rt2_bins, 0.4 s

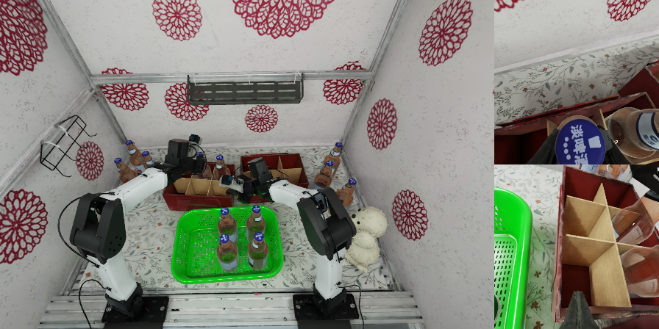R 378 14 134, 22 81 -55, 96 -10 25, 0. L 502 136 190, 76 -26 -60, -32 -95 0, 38. Camera -128 -63 865, 67 0 -74, -1 -100 -1

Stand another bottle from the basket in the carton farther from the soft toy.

0 129 128 128 128 128 128 255 122 130 107 132 140 128 255
